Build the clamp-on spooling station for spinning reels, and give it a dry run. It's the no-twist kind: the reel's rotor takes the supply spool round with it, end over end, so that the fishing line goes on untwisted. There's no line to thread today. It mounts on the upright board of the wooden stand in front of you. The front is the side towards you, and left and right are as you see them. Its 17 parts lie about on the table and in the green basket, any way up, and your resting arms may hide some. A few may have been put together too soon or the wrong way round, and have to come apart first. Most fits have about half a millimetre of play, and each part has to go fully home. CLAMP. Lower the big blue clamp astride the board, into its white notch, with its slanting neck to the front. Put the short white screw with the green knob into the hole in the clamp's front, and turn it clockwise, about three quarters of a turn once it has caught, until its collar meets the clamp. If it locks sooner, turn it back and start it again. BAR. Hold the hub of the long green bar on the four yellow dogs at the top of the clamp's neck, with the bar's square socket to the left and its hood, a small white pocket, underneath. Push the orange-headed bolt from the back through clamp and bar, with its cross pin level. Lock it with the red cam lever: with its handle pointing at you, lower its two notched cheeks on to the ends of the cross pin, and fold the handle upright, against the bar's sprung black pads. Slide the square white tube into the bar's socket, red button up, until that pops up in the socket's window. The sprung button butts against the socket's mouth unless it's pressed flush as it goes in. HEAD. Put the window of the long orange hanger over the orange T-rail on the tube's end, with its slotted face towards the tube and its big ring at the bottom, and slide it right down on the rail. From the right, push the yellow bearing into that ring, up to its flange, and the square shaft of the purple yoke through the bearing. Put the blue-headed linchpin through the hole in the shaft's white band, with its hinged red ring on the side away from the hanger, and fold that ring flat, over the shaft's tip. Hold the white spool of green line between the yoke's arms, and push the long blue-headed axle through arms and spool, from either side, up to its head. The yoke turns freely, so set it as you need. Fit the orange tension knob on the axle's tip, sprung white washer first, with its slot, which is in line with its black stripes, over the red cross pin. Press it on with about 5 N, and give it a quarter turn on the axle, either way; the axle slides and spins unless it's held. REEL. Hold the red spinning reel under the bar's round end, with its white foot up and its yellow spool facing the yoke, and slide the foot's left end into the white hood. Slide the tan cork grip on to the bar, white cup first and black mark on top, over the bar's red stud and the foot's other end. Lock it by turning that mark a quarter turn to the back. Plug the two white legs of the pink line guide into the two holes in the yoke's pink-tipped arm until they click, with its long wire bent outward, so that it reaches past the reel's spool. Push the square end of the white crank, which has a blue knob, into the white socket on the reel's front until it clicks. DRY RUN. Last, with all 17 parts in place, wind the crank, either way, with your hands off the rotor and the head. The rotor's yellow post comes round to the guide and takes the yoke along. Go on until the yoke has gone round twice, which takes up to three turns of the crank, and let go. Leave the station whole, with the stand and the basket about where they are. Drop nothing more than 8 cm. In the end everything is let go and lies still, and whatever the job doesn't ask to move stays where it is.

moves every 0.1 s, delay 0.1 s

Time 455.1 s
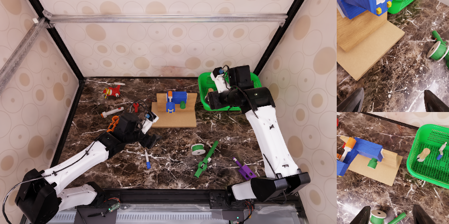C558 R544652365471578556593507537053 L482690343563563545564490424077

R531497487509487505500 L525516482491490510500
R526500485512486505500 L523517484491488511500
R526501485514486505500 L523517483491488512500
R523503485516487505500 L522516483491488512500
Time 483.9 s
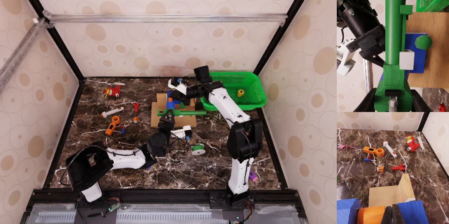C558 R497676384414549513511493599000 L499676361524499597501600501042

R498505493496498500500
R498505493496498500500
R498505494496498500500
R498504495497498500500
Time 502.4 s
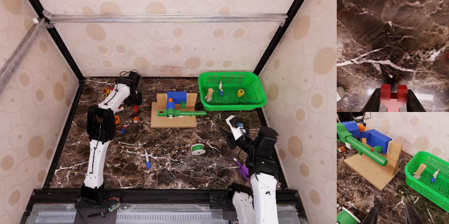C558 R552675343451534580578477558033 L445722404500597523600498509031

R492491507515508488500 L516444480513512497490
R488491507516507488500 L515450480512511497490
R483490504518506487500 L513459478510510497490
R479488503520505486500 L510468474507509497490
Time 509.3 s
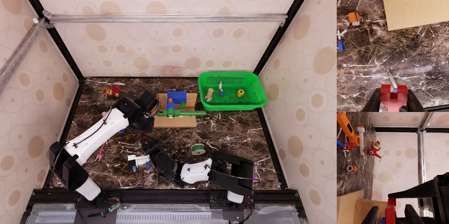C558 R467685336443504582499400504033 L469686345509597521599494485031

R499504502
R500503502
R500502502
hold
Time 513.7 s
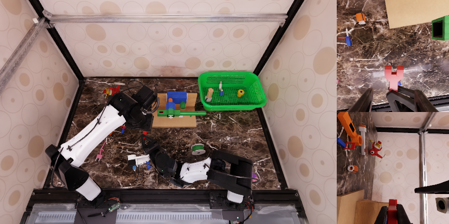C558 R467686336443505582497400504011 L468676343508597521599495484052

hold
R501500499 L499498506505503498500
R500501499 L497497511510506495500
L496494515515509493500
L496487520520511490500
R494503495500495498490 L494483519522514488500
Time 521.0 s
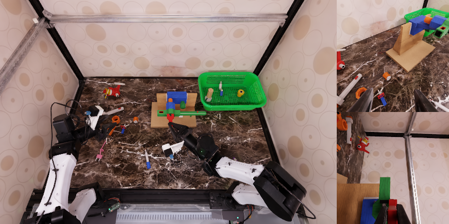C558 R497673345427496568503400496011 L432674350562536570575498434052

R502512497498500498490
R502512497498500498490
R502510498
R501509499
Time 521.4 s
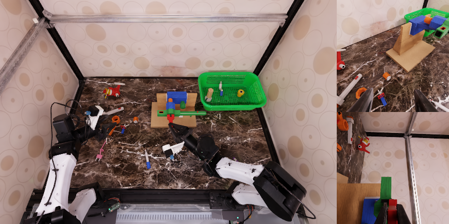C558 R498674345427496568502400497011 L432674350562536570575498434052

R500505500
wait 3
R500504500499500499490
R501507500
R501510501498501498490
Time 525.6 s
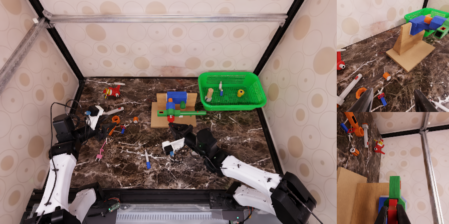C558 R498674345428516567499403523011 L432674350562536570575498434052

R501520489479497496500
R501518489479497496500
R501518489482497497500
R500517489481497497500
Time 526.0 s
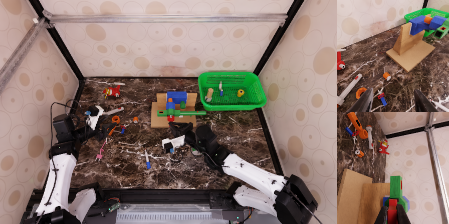C558 R498673345428523565499405532011 L432674350562536570575498434052

R500515488479496497500
R500513489477496497500
R500514488480496498500
R500513488479497498500
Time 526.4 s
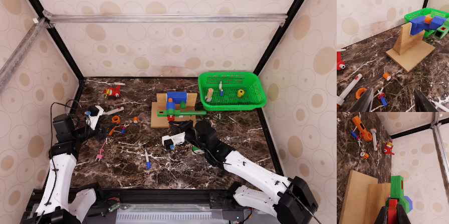C558 R498672346428530562499409542011 L432674350562536570575498434052

R500511489477497498500
R500510489476497498500
R500509488475497498500
R500508488475497498500
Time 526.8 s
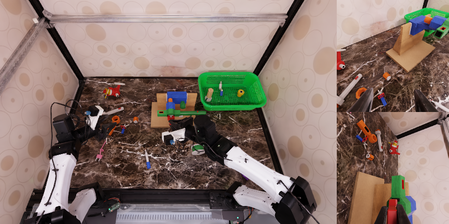C558 R498671346428538558499416554011 L432674350562536570575498434052

R500507488475497499500
R500506488474497499500
R500505488474497499500
R500505488475497499500
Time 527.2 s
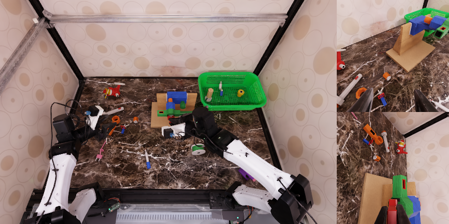C558 R498670347428547551498426567011 L432674350562536570575498434052

R501504488475497500500
R501503488474497500500
R501503487476497500500
R501502488475497500500
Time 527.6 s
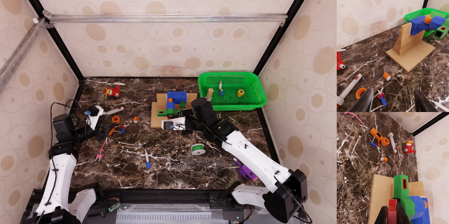C558 R498668349428556542498438579011 L432674350562536570575498434052

R501501488475498500500
R501501487476498500500
R501501488475498500500
R501500488474498500500
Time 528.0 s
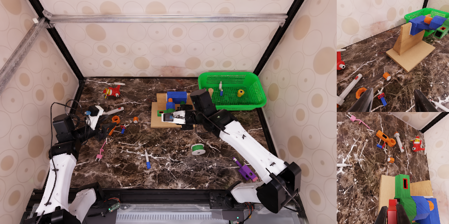C558 R498667350428562532498452588011 L432674350562536570575498434052

R501500488476498500500
R502499488476498500500
R502498488475498500500
R502498488476499500500
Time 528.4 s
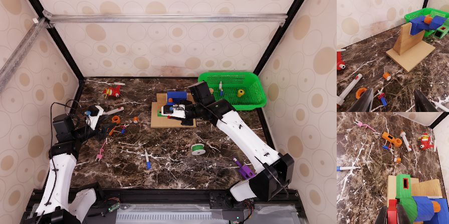C558 R498666352429567521498468595011 L432674350562536570575498434052

R502498488480499501500
R501498489484499501500
R501497491485499501500
R500496493486499501500
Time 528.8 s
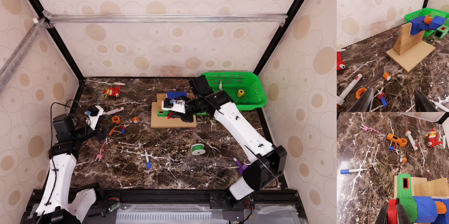C558 R498666353428569512498480598011 L432674350562536570575498434052

R500495494487500501500
R500495494489500501500
R499496496490500501500
R499497498490500501500
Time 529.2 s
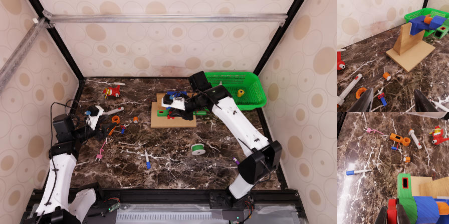C558 R498666354429570506498489599011 L432674350562536570575498434052

R499498500489500501500
R499499502489500501500
R498500503490500500500
R498500502494500500500
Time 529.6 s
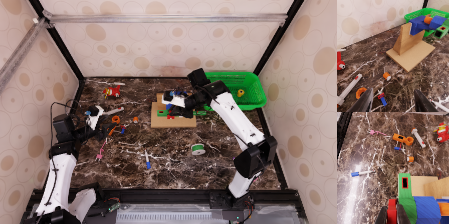C558 R498666355428570500498498600011 L432674350562536570575498434052

R498499501497500500500
hold
hold
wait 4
R496486508505499505490
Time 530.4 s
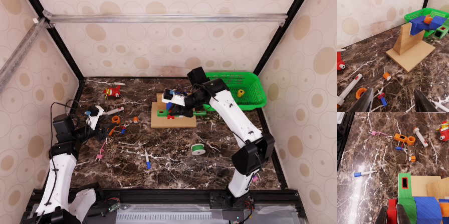C558 R498666355428570498498501600011 L432674350562536570575498434052

R492473514512498509490
R492473513512498509534
R492473512512498509534
R493474510511497509525
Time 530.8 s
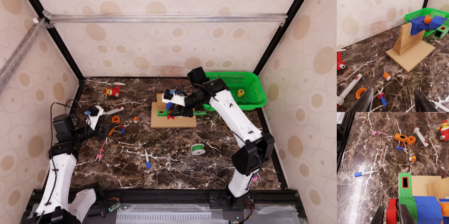C558 R498666355429570497498502600030 L432674350562536570575498434052

R494474509511497509500
R497470510512497509500
R500466512513496509500
R502461514515496510500
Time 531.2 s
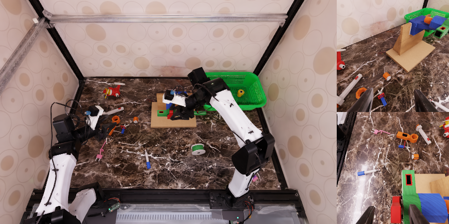C558 R499666354429571495498505600043 L432674350562536570575498434052

R503457516516497510500
R501467512513497508500
R500475509510497506500
R498482508509497505500
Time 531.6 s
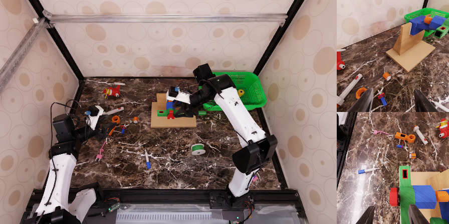C558 R503662355429571496499504600043 L432674350562536570575498434052

R498484509508498505500
R498483510509499505500
R498483510510499505500
R498485511509499504500
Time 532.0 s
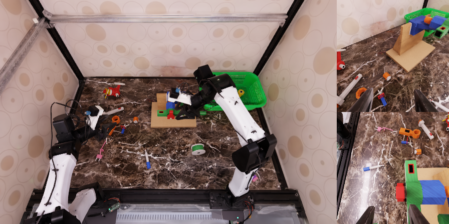C558 R505664352431572492499510600043 L432674350562536570575498434052

R497484512510499505500
R496484514511499505500
R494482516513499506500
R494482517514499506500
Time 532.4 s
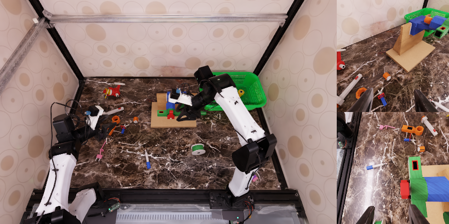C558 R506665351432573490499513599043 L432674350562536570575498434052

R494482517514499506500
R493482517514499506500
R494482517514498506500
R494483515512499505500
R495487511510499504500
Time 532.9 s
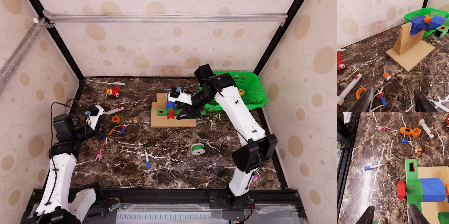C558 R505663353431572493499508600043 L432674350562536570575498434052

R496493507506499503500
R498497503503499502500
R499498500
R499499499
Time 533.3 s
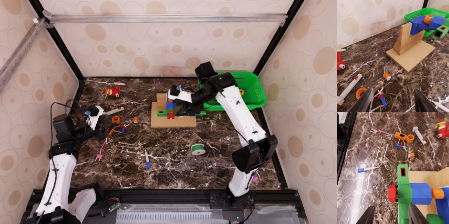C558 R504661356429571498498501600043 L432674350562536570575498434052

R500499498
R500499498
R500499497
R500499497
R500499498
R500500498
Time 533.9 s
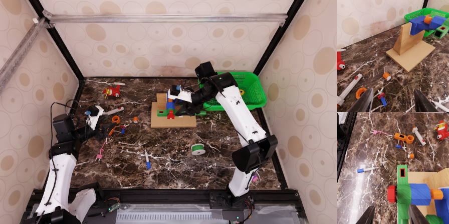C558 R504660356429570498498501600043 L432674350562536570575498434052

hold
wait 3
R506500504503505503500 L494503508498501504500
R512499509506510507500 L489506516496502508500
R522499508507515509500 L485509523495503512500
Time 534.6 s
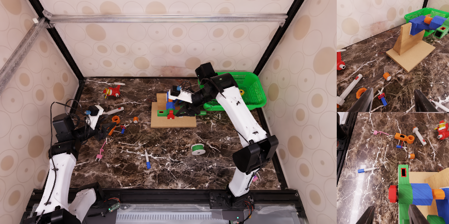C558 R505662355428570498499502600043 L431673351562537569575499433052

R527495508508517510500 L482515524494503515500
R529495506507517510500 L481522525492504515500
R529497505506516509500 L479522529493506515500
R525499505505514508500 L480524528492506513500
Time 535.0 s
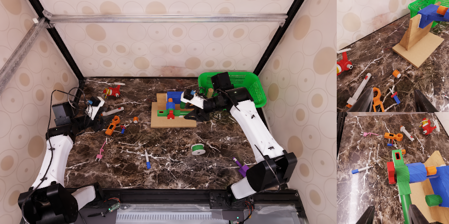C558 R517663353424563516518498598043 L426675363560549564571505430052

R526500503505514508500 L480529526492506512500
R527501502504514508500 L481531524492507511500
R526501502504514507500 L482531522492507510500
R526500502504514507500 L482535521492508509500
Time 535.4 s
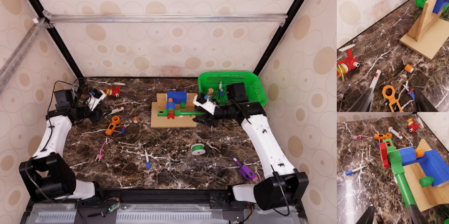C558 R526665352423558527532497595043 L421681373558557558566508426052

R527500501504514507500 L482538519492509509500
R527501501504513507500 L483537517492508508500
R528500501504513507500 L484540516492509507500
R528501501504513507500 L485542514491509506500
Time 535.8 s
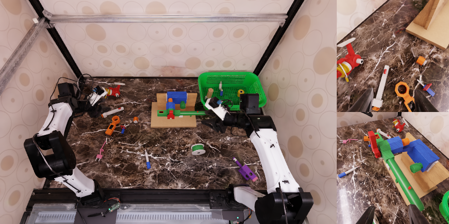C558 R536666350425553540546497589043 L416690382557565550560509420052

R527501500504513507500 L485542512491509506500
R529501499504514507500 L485545511491508505500
R531501499505514507500 L486546509491508504500
R527500501504513506500 L488541507492507503500
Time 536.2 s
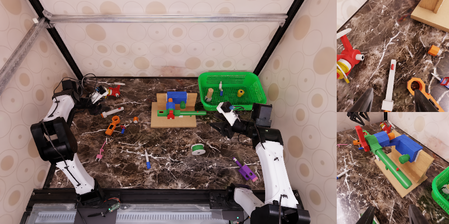C558 R546668348429547553559498580043 L412700389557570542553508415052

R528502501504513506500 L491542503492507501500
R527503500503513505500 L494540499492506500500
R529505500503513505500 L495539498493506499500
R519502501502509503500 L497531495493504499500
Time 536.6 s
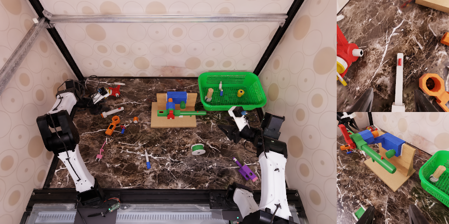C558 R556670346436541565571500570043 L409710394558573537547507412052

R515500502502507503500 L498521493494503499500
R514499503502506502500 L499513492495502499500
R516500502502507502500 L499510492496501499500
R514501502501506502500 L500511491495501499500
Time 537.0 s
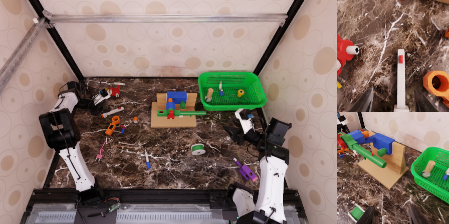C558 R561670345441539571577501564043 L408714394558573535545506411052

R512501502501505502500 L500512491495501498500
R511500503501504501500 L500512491494500498500
R511501503501504501500 L500511492495500498500
R510501502501504501500 L500508494496500499500
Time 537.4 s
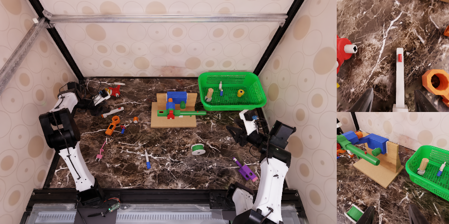C558 R565671345444537574580502560043 L408715394559574533545505411052

R509501502501504501500 L501504496
R506500502 L501502498
R504499503 L501502499
R502500504
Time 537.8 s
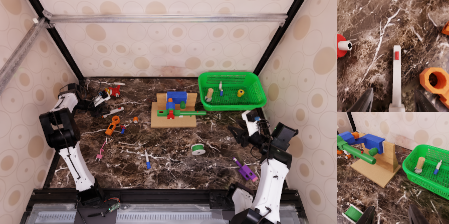C558 R566671345446536576582502557043 L408716393559574531544502410052

R502500504
R503500503
R502500503
R502501502
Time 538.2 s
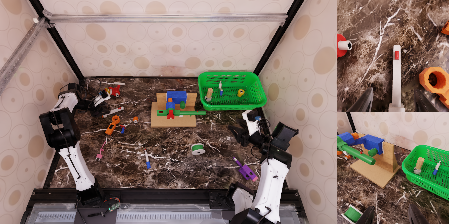C558 R567671345446536576582502557043 L408716393559574531544502410052

R502501502
R501502501
R501502501
R501502501
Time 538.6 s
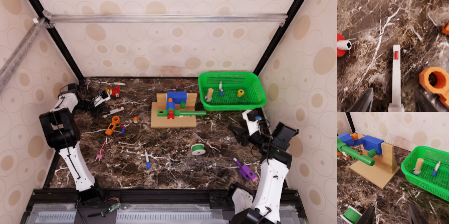C558 R567670345446535577582502557043 L408717392559574531544502410052

hold
hold
hold
hold
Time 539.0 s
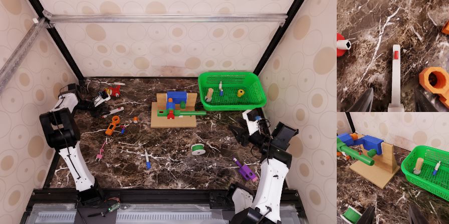C558 R567671346446536577582502557043 L408717392559574531544502410052

L506508503
L511515505500499500500
L512517505
L514515506499499500500
L511511506
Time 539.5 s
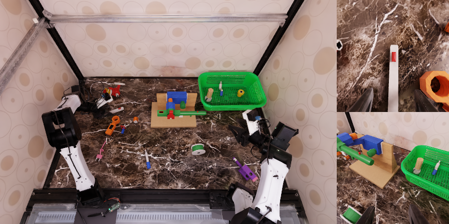C558 R567671346447536577583502556043 L411722392560575530544501410052

L508509506500499500500
L506506504
L505506504
L506505503
